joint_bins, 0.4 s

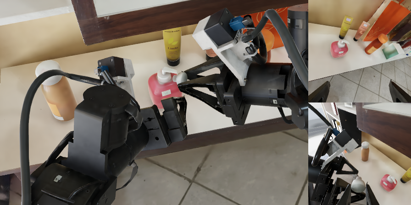R joints -7 46 51 -40 -56 -28, 226 -63 295, 54 78 -32, 81 -58 -4, 20. L joints -37 50 36 -15 3 -31, 249 -13 210, 68 -56 -47, -34 -81 47, 91. Camera -114 33 759, 56 -7 -82, -22 -97 -7

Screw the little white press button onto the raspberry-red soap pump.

121 147 160 65 151 80 0 98 172 108 195 66 131 255
